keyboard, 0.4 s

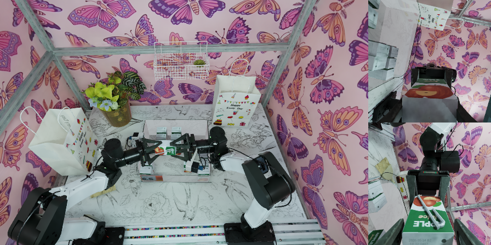R -49 681 403, -99 -2 -12, 0 -99 16, 63. L -106 688 417, 91 9 40, 2 -98 19, 50. Camera 919, -1 78 62, 100 1 0

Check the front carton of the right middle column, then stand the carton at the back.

R> d35 r2 s2 z30 L> f1 q1 j1 x11
